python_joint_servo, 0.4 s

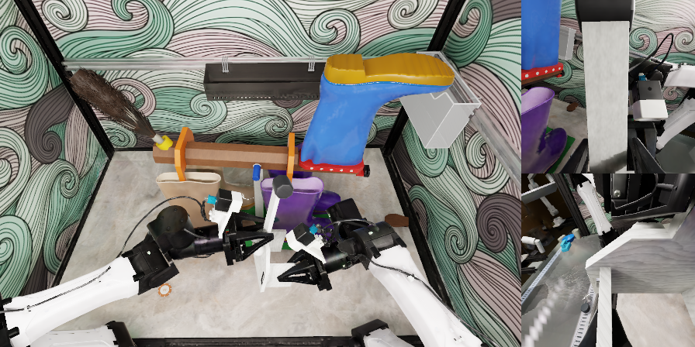R joints 19 61 54 -68 -74 -57, 112 -94 263, -24 93 -27, 95 16 -28, 8. L joints -53 68 48 21 28 -16, 179 -59 340, 17 -99 2, -95 -16 26, 40. Camera -127 -56 888, 64 1 -77, 0 -100 -1
right.servo_j([0.328, 1.065, 0.940, -1.179, -1.287, -0.990])
right.gripper.move(0.008)
left.servo_j([-0.929, 1.188, 0.839, 0.368, 0.489, -0.271])
left.gripper.move(0.040)

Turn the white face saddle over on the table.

right.servo_j([0.326, 1.064, 0.940, -1.174, -1.286, -0.989])
right.gripper.move(0.000)
left.servo_j([-0.932, 1.191, 0.847, 0.357, 0.477, -0.266])
left.gripper.move(0.027)
